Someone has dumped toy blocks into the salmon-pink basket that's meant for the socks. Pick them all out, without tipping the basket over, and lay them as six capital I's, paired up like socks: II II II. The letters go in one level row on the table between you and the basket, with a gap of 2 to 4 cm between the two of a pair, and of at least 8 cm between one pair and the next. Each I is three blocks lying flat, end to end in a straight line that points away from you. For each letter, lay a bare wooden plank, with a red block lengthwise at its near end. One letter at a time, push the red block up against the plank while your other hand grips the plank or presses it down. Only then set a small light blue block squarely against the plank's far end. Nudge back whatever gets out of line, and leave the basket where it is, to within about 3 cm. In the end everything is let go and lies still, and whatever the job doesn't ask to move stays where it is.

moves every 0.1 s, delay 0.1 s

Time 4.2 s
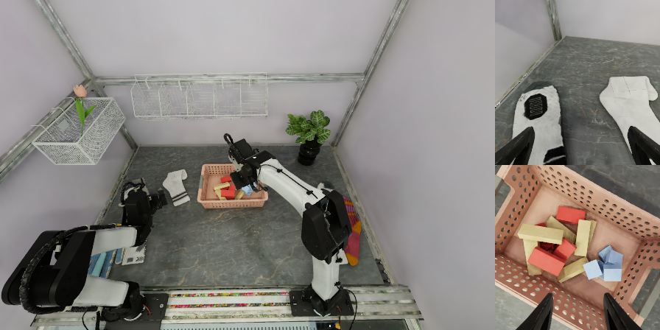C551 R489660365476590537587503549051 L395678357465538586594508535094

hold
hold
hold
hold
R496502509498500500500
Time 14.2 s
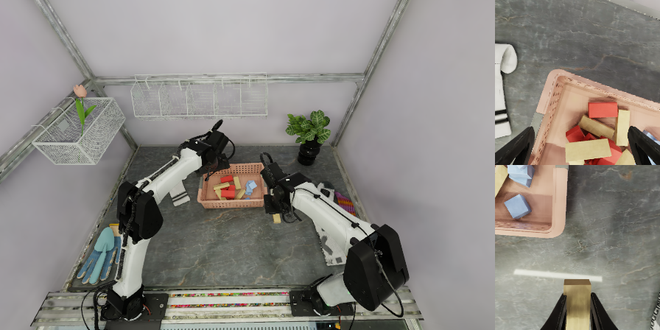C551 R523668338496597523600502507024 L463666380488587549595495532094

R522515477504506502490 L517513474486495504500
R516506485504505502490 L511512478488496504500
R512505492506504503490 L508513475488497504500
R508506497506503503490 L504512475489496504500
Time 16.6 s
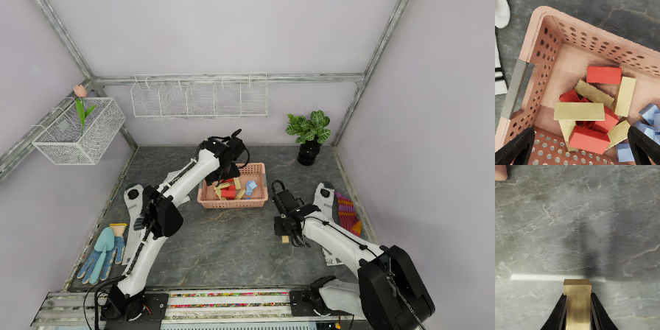C551 R533686326497597526600503499024 L472669368482593530592506538094

R502493502 L499503499
R502494501 L499503499
R502496500 L499502499
hold
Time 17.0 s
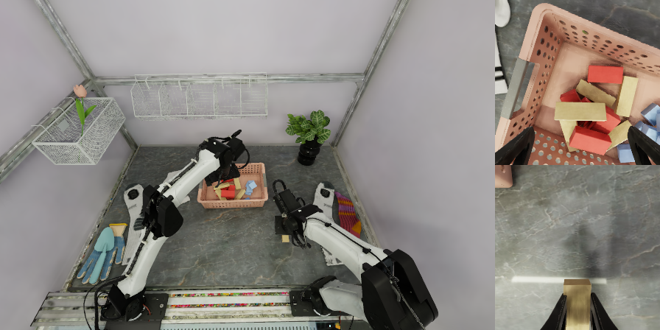C551 R533684326496596528600504499024 L472670368481594530592506538094

hold
hold
hold
hold
hold
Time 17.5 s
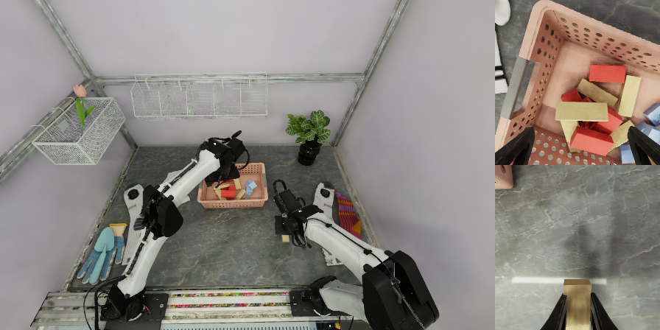C551 R533684326496596528600504499024 L472671368481594529592507538094

hold
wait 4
R500510501501501500490 L499508499499501500500
R500517501502502500490 L498516498
R500518502502502500490 L498515497499502499500
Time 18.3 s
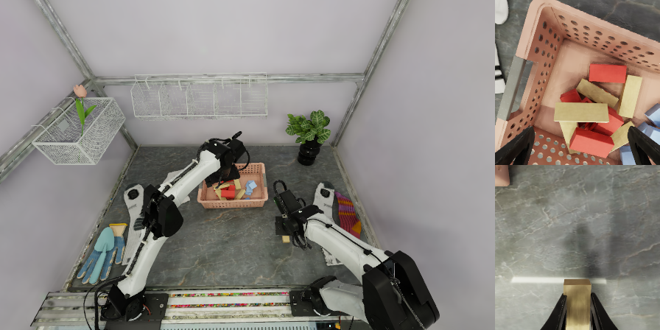C551 R534685325497596528600504498024 L472674367480594528592509538094

R498514506503501501490 L500506502501502497500
R496511509503501501490 L503494508505502495500
R496510507 L504490509505501494500
R496510506 L503491507504501495500
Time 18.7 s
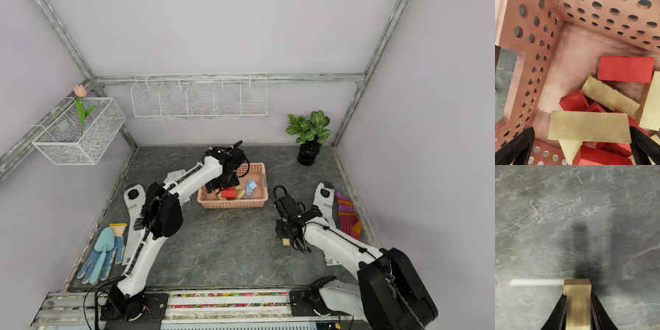C551 R534689325498596529600503497024 L471682366477594524592513537094

R496508505 L502491506503501496500
R496506504 L502494505503502496500
R497504504 L502496505502502497500
R498503503 L502499506501502497500
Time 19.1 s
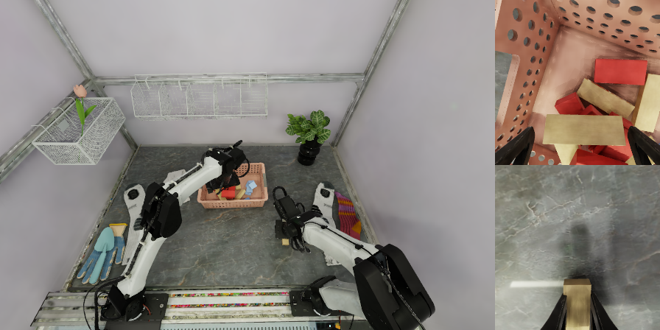C551 R534691326498596530600504496024 L471682367479594527592510537094

R498503503 L502500506
R497503502 L502500505
R497503502 L501500504
R497503502 L501500503
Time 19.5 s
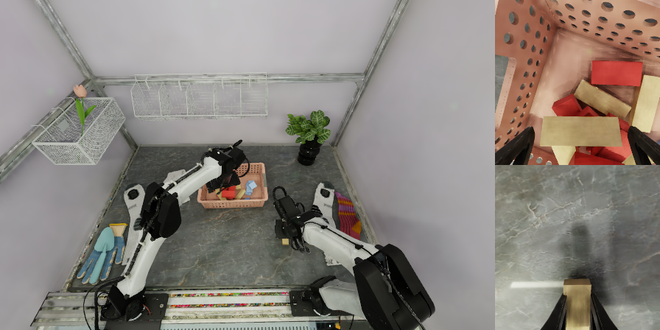C551 R534691326497595530600504496024 L472682367480594528593509536094

R498503502 L500500503
R498503502 L500500503
R498502502 L500500502
R498502502 L500500502
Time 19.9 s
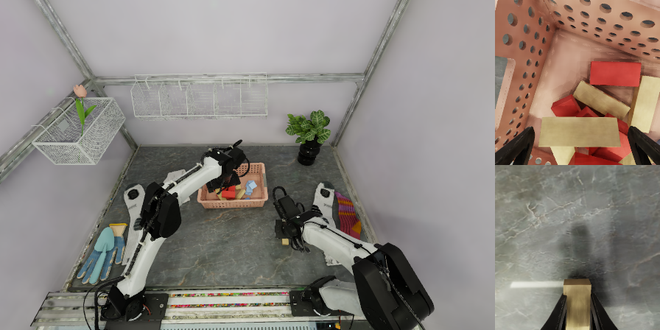C551 R534691326498595530600504496024 L472682368481594529593508536094

R498502502 L500500502
R499502502 L500500502
R499502501 L500500502
R498502501 L500500502
R498502501 L500500502
R498502501 L500500502
R499502501 L499500502
R499502501 L499500502
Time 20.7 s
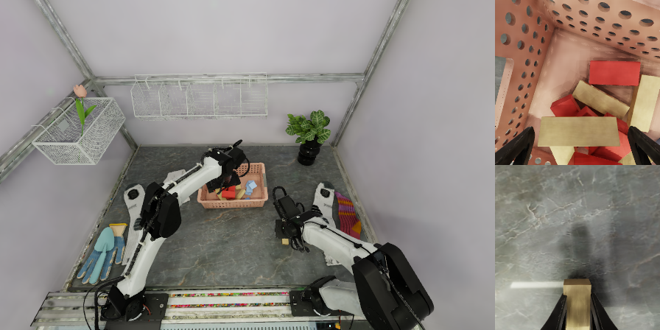C551 R534691326498595530600504496024 L472682368481594529593508536094

R499502501 L499500502
R499502501 L499500503
R499502501500499500521 L498500503500500499460
R499501501500499500521 L499500503500499499460
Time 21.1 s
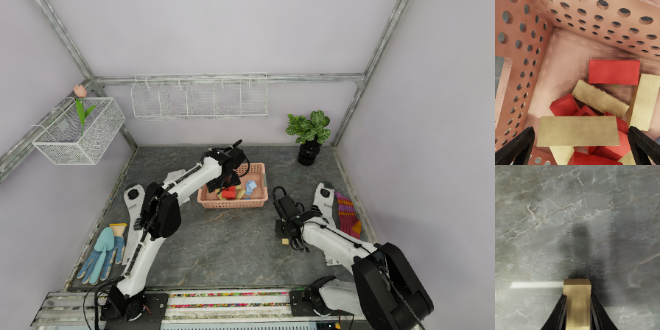C551 R534692326498595530600504496024 L472682367482594528593508535085

R499501501500499500518 L499499502500500500460
R499502500 L500500502500500500460
R499502500 L499499502500500500460
R499502500 L499499502500500500460
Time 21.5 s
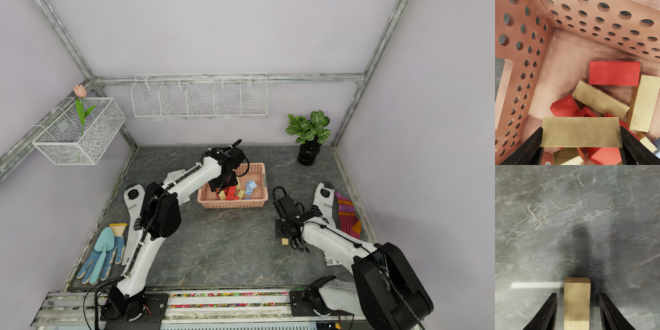C551 R534692326497595530600504496043 L472682368482594528593507535072

R498493500 L501489502501500499490
R498485500 L502478502502500498490
R498477499 L502466501503500498490
R498469501 L501459498503501498490
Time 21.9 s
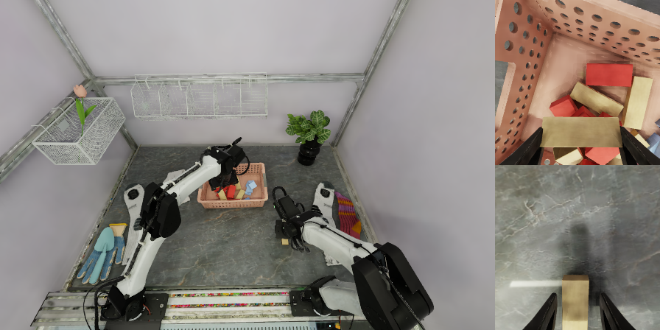C551 R534692325498596529600503495043 L473680368483594529593506535072

R497468500 L494455492500505498490
R498471498 L487453487498510499490
R499478496 L485455486497511499490
R492473502499499500540 L479454487495515498490
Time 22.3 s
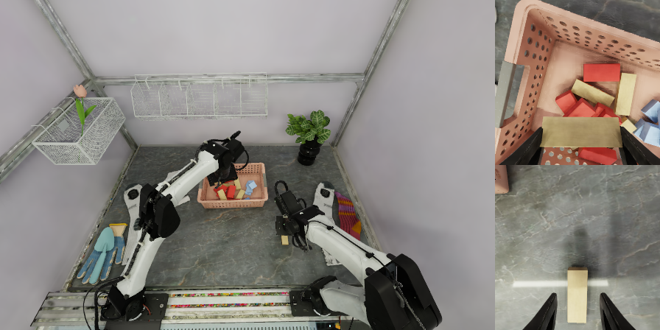C551 R534683326497595530600504496043 L472671368485594530595505531072

R484466510499499501540 L475458486493519498490
R476462519500498502523 L475467485492521498490
R473466522498499503500 L477474484492521498490
R474474519496499502500 L482480484492520498490
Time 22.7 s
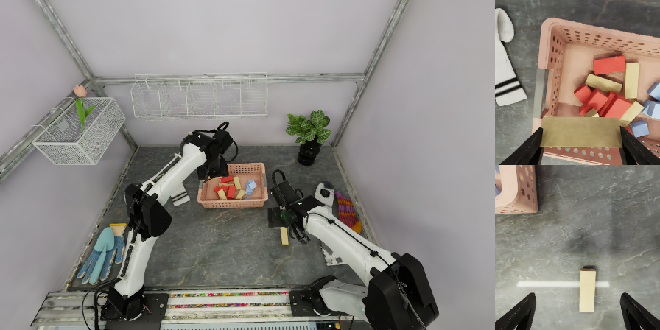C551 R530674330496595532600505497084 L465662366490596526598505518072

R471478519495499502500 L484486483492520497490
R467479519496498503500 L485489483492520497490
R465480519496498504500 L484488483493519496490
R464483519496498504500 L485486485494519495490
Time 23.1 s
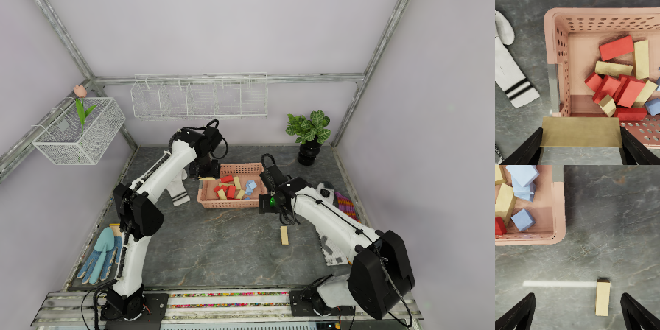C551 R522667339495595530600506497084 L459660362496598518600505500072

R462486520495498504500 L486486484495519494490
R461489520495498504500 L486487484495519494490
R460493519495498505500 L487488483495519493490
R459496517495498505500 L488488485496519493490
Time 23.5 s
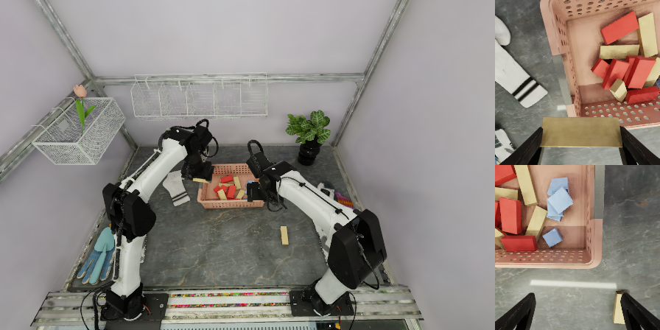C551 R511662347492596528600509499084 L453659359501599511599501484072

R458498516495498505500 L489489484496519492490
R456502516495498504500 L489490483497520492490
R456506515495498504500 L490490482497520491490
R458509513495498504500 L491490483498519490490
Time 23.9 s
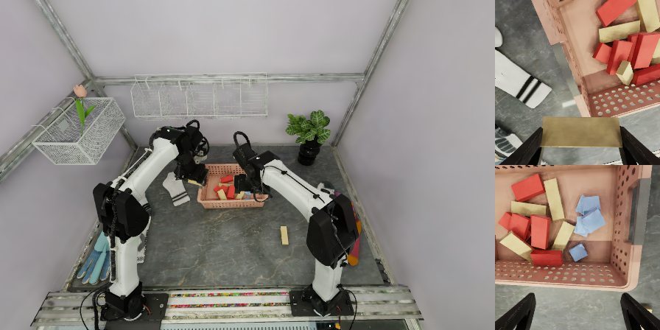C551 R497662356488596526599513500084 L446659355508600504594493466071

R458512510495498504500 L491490483499520488490
R458514510495498504500 L490492482500522487490
R466511505495498504500 L494491485501518488490
R469512503495498503500 L495491486503520487490
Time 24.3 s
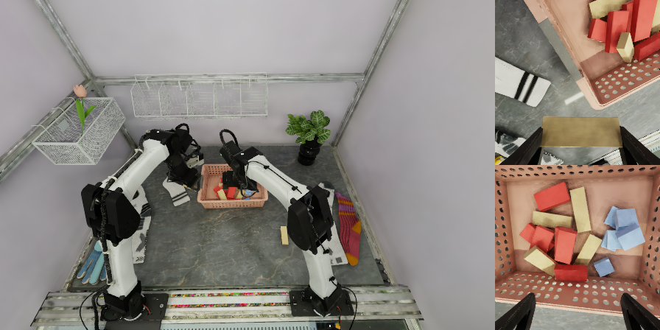C551 R486666361485596524599515501084 L441660351515599497587485453071

R471512502495499503500 L495493485504522485490
R476508501497499503500 L493496481504524483490
R484506497497499502500 L492497480505524481490
R492503494497499501500 L495498480508525480490
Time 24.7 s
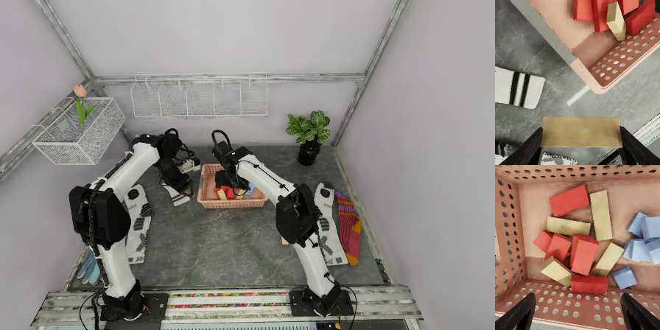C551 R478670364483596521599517501084 L435662346526596491573474437072

R494501496 L497498480510525478490
R494501496 L499499480512524478490
R493500497 L500500481513523477490
R493500497 L501502480515522477490
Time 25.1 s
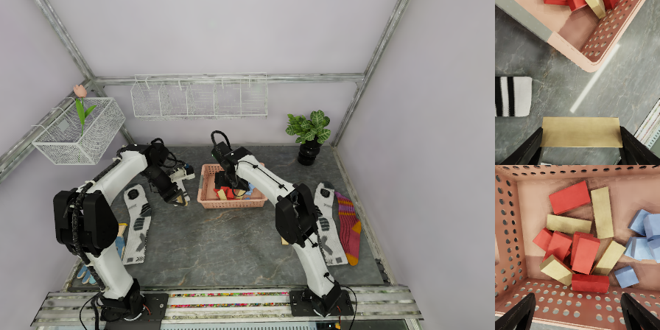C551 R478670364483596521599517501084 L430666340538592488557467424072

R493500497 L502502479517522477490
R493502497 L503503478519521477490
R494502497 L504502479520520477490
R494502496 L505503479522518477490
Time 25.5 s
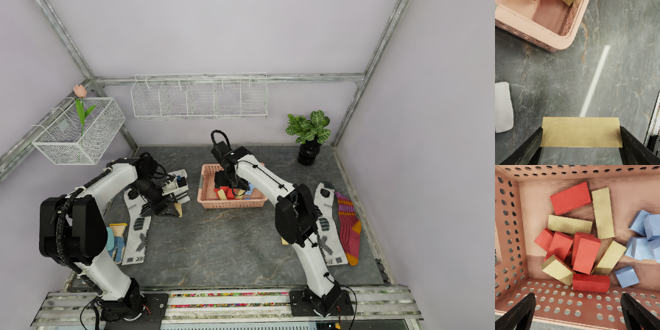C551 R478670364483596521599517501084 L426672332551585488535466413072

R495502496 L505504479523517477490
R495501497 L506505478524516478490
R495501497 L507505480525515479490
R495501497 L508499488521511483490
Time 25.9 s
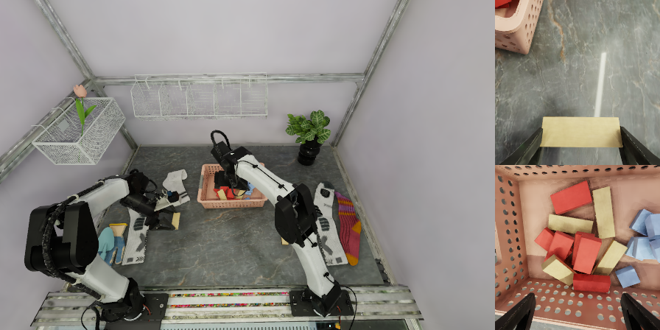C551 R478670364483596520599517501084 L424679324564576491516475405072

R495501497 L508498491519508485490
R495501497 L507497492518506487490
R495501497 L507499489516505487490
R495501497 L507496493512504490490
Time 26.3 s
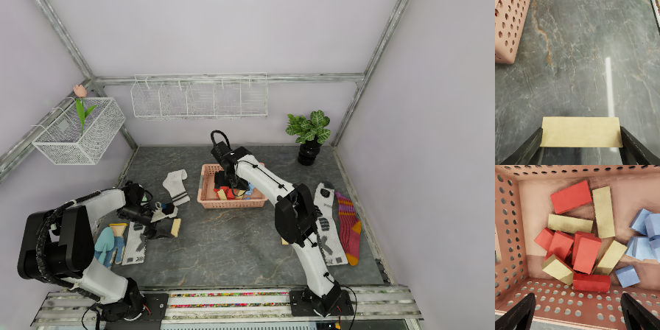C551 R478670364483596520599517501084 L424684319572569496504490401072

R495501497 L506496497510503491490
R495501497 L506496499508501492490
R496501498 L505498496506500492490
R497501499 L505499495504500493490
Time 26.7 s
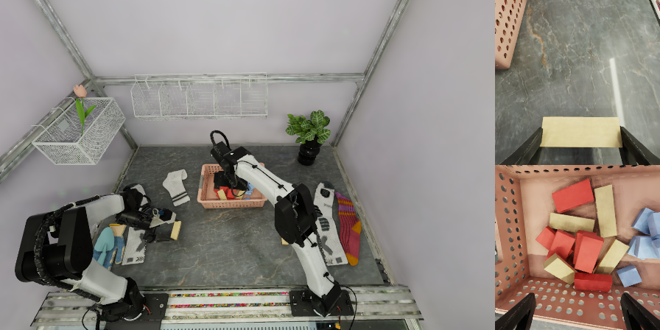C551 R477670363483596520598518501084 L424687318575567498500498400072

L505499496504500493490
L505499496503500493490
L505499495503499493490
L506497496501499493490
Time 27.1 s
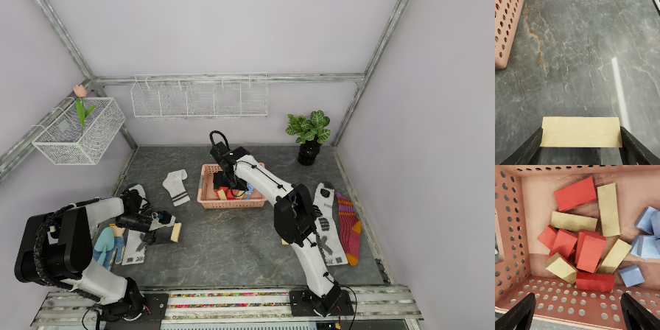C551 R476670363482597519598518501084 L424689317575566500498502400071

L506496497500499493490
L506494499500499494490
L506494498500499494490
L506493498499499494490
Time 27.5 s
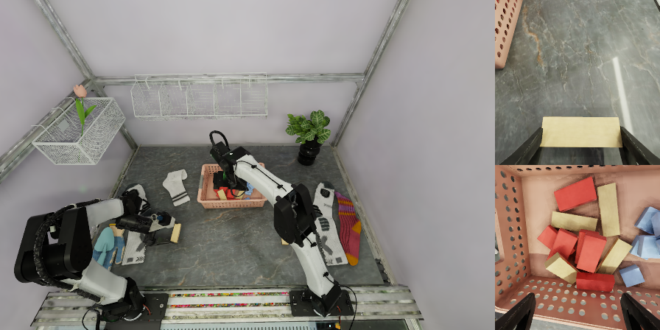C551 R476670363482597519598518501084 L424689317575566501498503400071

L506493498499499494490
L506493497499498494490
L506493497499498494490
L506493497499498494490
L506493497499498494490
L506493497499498494490
L505494497499499494490
L505494498499499495490
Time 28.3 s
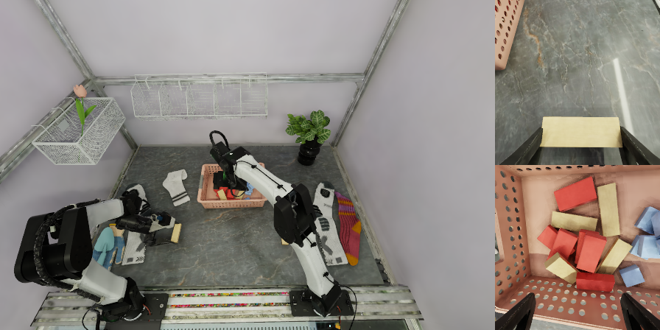C551 R476670363482597519598518501084 L424689317576565501498504400071

L505495498499499495490
L504495497498499496490
L504495497498499496490
L504495497498499496490
L504495497498499496490
L504495497498499496490
L504495497498499496490
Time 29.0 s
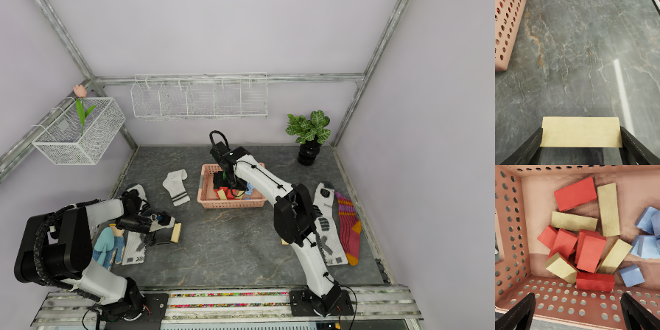C551 R476670363482597519598518501084 L424689317577564501498504400071

L504496497498499496490
L503497498499499497490
L502498498
L501499498
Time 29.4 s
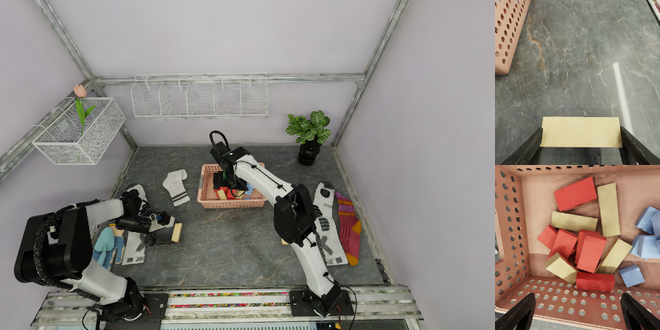C551 R476670363482597519598518501084 L425688317578562502499503400071

L501499498
hold
hold
hold
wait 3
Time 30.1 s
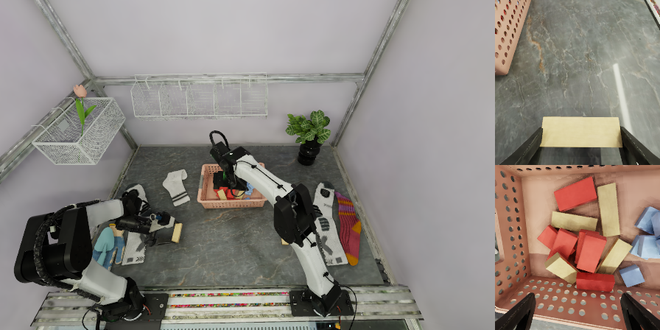C551 R476670363482597519598518501084 L425688316579561501499503400071

hold
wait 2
R501496500503501500470 L500510500499500500490
R502491500507502500470 L500520500497500499490
R504484499511504499484 L500525501
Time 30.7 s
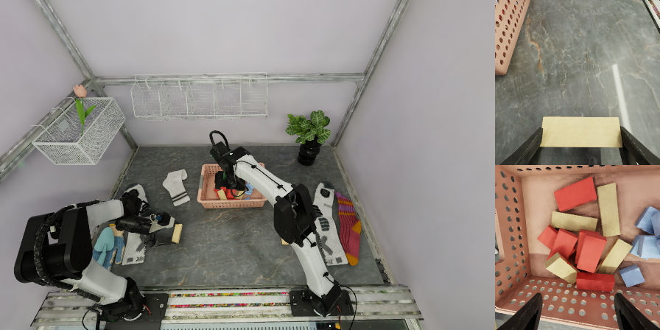C551 R476671363482597519598518501063 L426689316579561501500502400071

R506474499516506499500 L500528503
R506460502520507501500 L499519505
R506454505522507503500 L499512506
R506462507518506503500 L499507506
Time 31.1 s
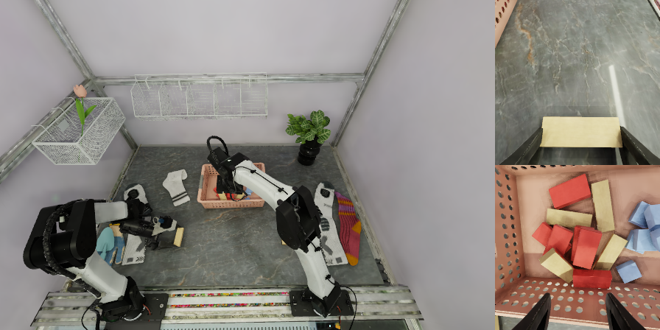C551 R477671360486596525599514500055 L426694314580560499500498400071

R507471507515506502500 L499506504
R508478505514506501500 L500505502
R507486503510505500500 L500505502
R505488503508504500500 L500505502
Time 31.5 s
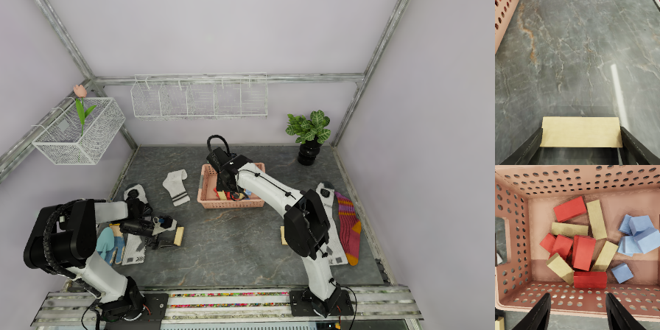C551 R478664361487592537599516497055 L426695315580560500500500400071

R502489506507503501500 L500505502
R503492505505502500500 L500505502
R503496504504502500500 L500505502
R504498503503502499500 L500504501
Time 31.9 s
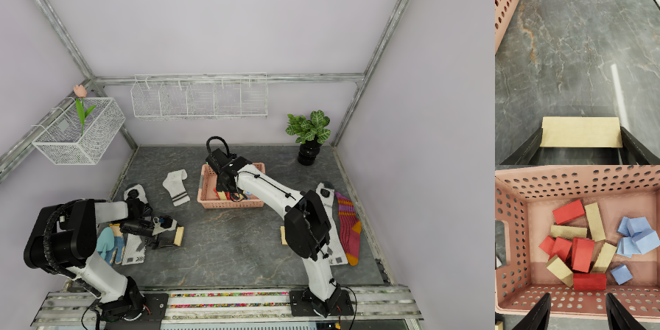C551 R478664361488591540599515496055 L426695316580560500500500400071

R503498503503502499500 L500503501
R504498502503501499500
R503498502503501499500
R503498502503501499500
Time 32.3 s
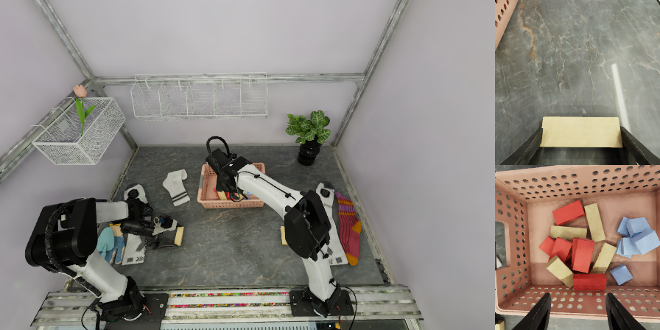C551 R478664361488591541599515496055 L426696316580561500500501400071

R504498502503501499500
R504498502503501499500
R504498502503501499500
R504498502503501499500
R504498502503501499500
R503497501
R501494501
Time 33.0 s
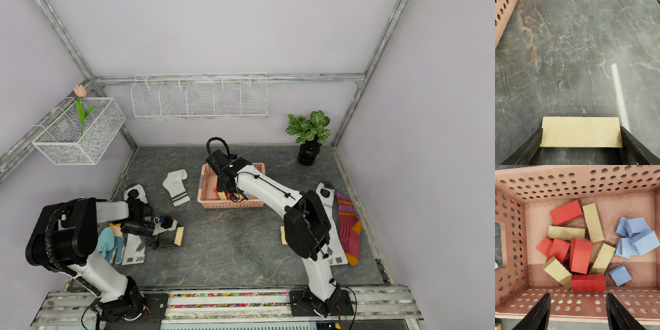C551 R479665362489591541599514495055 L426696316580560500500500400071

R500493501
R500492501
R500492500
R500493500
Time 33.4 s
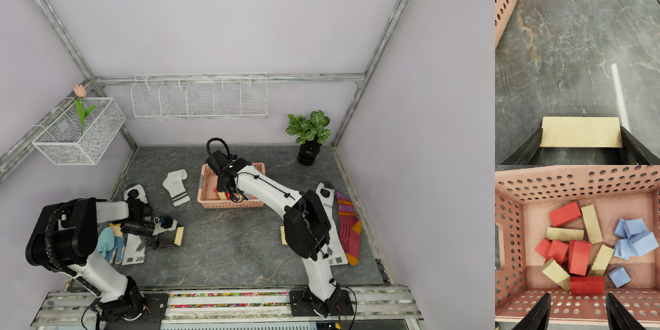C551 R479665362490590542599513495055 L426696316580560500500500400071

R500493500 L500500500500500501514
R500493500 L500500500500500501514
R500493500 L500500500500500500512
R500493500
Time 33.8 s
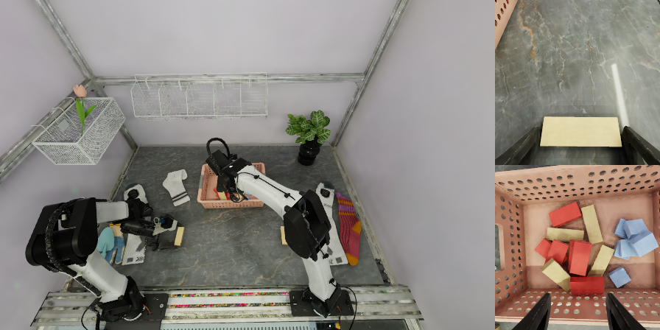C551 R479665362490590542599513495055 L426696316580560500500500400084

R500493500
R500493500
R500501503497502501488 L496492501
R500509506493504501488 L493485501500499501500
R500519510488507502493 L490477501
